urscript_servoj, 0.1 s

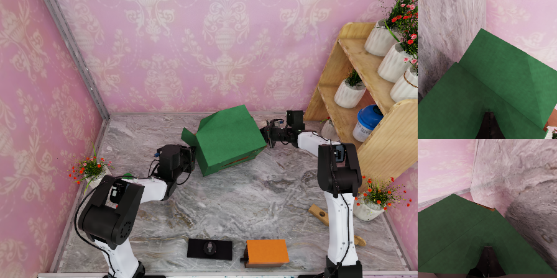R joints 4 139 101 -3 -59 67, 559 -119 77, 32 88 -35, -35 -24 -91, 0. L joints -19 101 44 38 5 -97, 451 129 122, 85 -41 -33, 36 1 93, 0. Camera -117 69 891, 62 0 -78, 0 -100 0
servoj([0.0750, 2.4198, 1.7693, -0.0592, -1.0283, 1.1719]) # right
rq_move(255) # right
servoj([-0.3366, 1.7667, 0.7745, 0.6652, 0.0942, -1.6958]) # left
rq_move(255) # left

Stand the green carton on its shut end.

servoj([0.0805, 2.2531, 1.6950, -0.1238, -1.1485, 0.8748]) # right
servoj([-0.3787, 1.6580, 0.7264, 0.5884, 0.1016, -1.4513]) # left
